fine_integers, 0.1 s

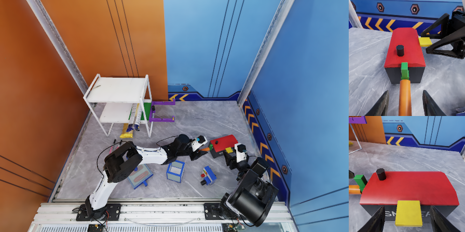R 277 -371 94, 92 30 -26, 31 -95 -1, 61. L 294 -229 92, 25 -90 -36, -96 -27 -1, 46. Camera -125 -63 879, 64 0 -76, -1 -100 -1
27716,-37106,9361,-23209,-3657,-17710,6123,29402,-22865,9181,17062,-13096,11804,4624

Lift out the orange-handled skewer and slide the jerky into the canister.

27865,-37212,8939,-23383,-3375,-17845,6004,29703,-23000,7302,17434,-13109,11676,4502
